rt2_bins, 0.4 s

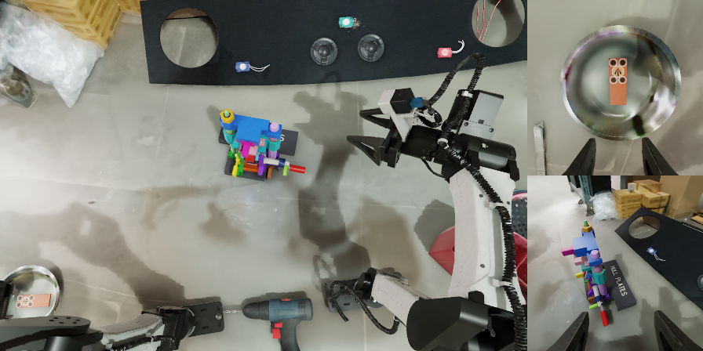R 330 -213 296, 57 74 -35, 79 -62 -2, 59. L 101 580 121, 1 16 -99, 99 -12 -1, 42. Camera 87 17 829, 30 -5 -95, -15 -99 0

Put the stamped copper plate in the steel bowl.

0 128 128 128 128 128 128 92 127 128 129 129 129 128 140
